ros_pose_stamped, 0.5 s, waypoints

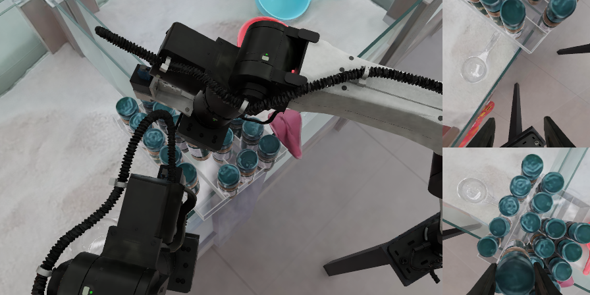R 345 26 195, 28 27 -92, 68 -73 0, 39. L 197 141 188, 22 -17 -96, -61 -79 0, 51. Camera 101 103 771, 31 -16 -94, -47 -88 0
right_pose: {position: {x: 0.3454, y: 0.0255, z: 0.1951}, orientation: {x: -0.912, y: -0.360, z: -0.183, w: 0.074}}
right_gripper: {position: 0.0393}
left_pose: {position: {x: 0.1968, y: 0.1412, z: 0.1885}, orientation: {x: 0.937, y: -0.321, z: 0.133, w: 0.045}}
left_gripper: {position: 0.0513}

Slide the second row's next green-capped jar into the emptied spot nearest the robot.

right_pose: {position: {x: 0.3485, y: 0.0232, z: 0.1553}, orientation: {x: -0.904, y: -0.352, z: -0.224, w: 0.090}}
right_gripper: {position: 0.0283}
left_gripper: {position: 0.0519}
